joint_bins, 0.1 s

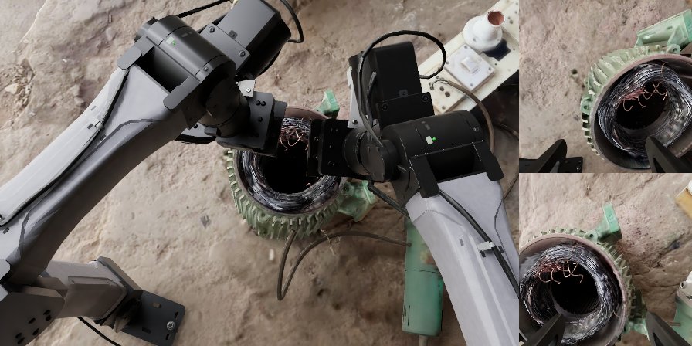R joints 34 91 90 -66 -3 17, 294 -12 202, 26 26 -93, 33 -93 -17, 76. L joints -21 84 86 -79 4 -30, 269 118 204, 18 -13 -97, 14 -98 16, 75. Camera 44 10 815, 28 11 -95, 35 -94 0

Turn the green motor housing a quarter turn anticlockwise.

128 128 127 129 128 128 208 128 128 128 128 128 129 207
